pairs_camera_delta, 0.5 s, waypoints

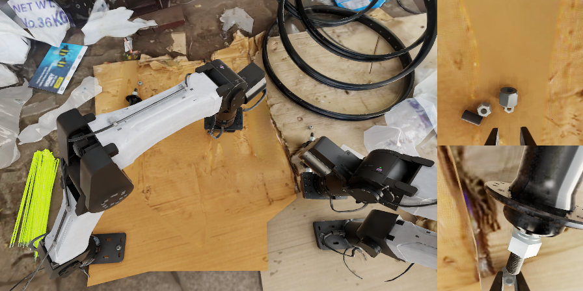R 259 123 518, 0 30 95, 100 1 -1, 11. L 12 -56 560, -1 20 98, 100 1 1, 20. Camera 547, 1 -35 -94

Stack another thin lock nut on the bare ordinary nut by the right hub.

R: position x=+0 y=+2 z=-1 rotation rx=-0.1 ry=-0.1 rz=-0.3 grip=-11 | L: position x=-1 y=+4 z=+20 rotation rx=+1.5 ry=-0.1 rz=-0.6 grip=-1
